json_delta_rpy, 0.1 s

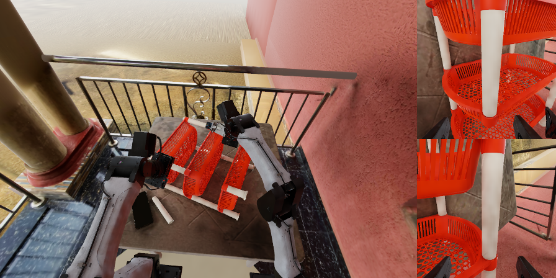R 504 -47 256, 65 -13 -75, 72 -24 66, 64. L 291 198 257, 54 -20 -82, 77 -27 58, 63. Camera -72 35 814, 69 4 -72, 7 -100 2

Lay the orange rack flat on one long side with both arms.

{"done": true}
